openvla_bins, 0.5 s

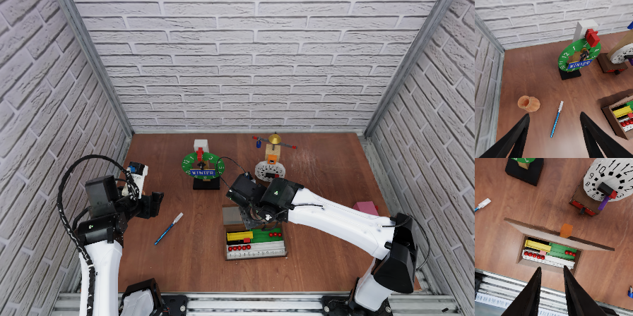R 53 171 760, -10 28 95, 93 -31 19, 32. L -266 108 752, 17 -21 96, 98 15 -14, 72. Camera 896, 0 -62 -79

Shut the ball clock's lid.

128 106 131 129 145 159 88 128 128 128 128 128 128 196
